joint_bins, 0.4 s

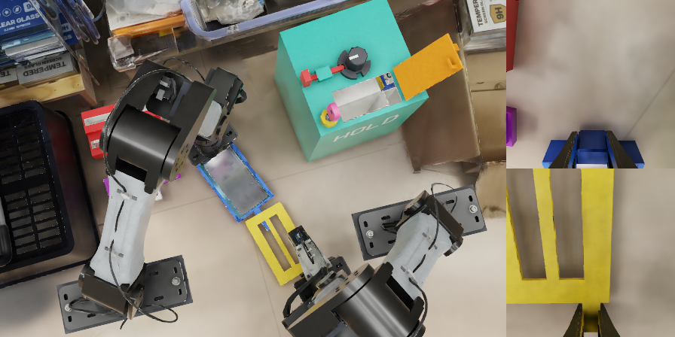R joints 117 130 25 13 11 101, -52 -78 16, 19 6 -98, 28 -96 0, 14. L joints -38 135 55 -10 -2 -61, 247 67 19, 3 3 -100, 39 -92 -2, 28. Camera -8 36 1157, 16 -4 -99, -23 -97 0

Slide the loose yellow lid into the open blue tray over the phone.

134 124 116 140 127 118 0 128 128 129 126 128 127 0
